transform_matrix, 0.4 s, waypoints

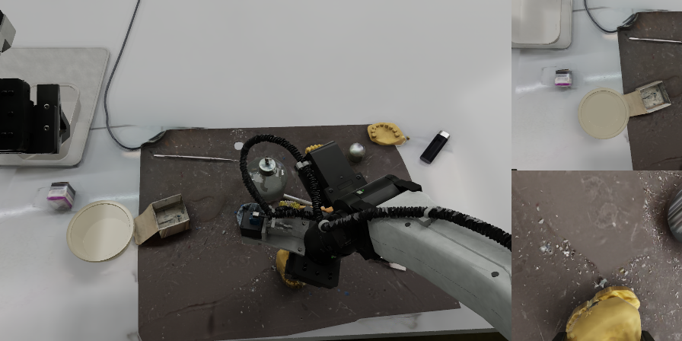R 215 -54 41, 6 36 -93, 98 -21 -2, 41. L 278 262 302, 46 -2 -89, 0 -100 2, 94. Camera -16 7 702, 51 -1 -86, -1 -100 0
right matrix: 0.207 0.977 0.060 0.215 0.909 -0.214 0.358 -0.054 0.362 -0.019 -0.932 0.041; gripper: 0.041
left matrix: 0.889 -0.003 0.458 0.278 0.006 -1.000 -0.018 0.262 0.458 0.019 -0.889 0.302; gripper: 0.094

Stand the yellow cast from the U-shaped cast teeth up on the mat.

right matrix: 0.226 0.973 0.051 0.218 0.895 -0.228 0.384 -0.051 0.385 -0.041 -0.922 0.101; gripper: 0.035
left matrix: 0.910 0.064 0.411 0.285 0.131 -0.982 -0.137 0.245 0.394 0.179 -0.901 0.294
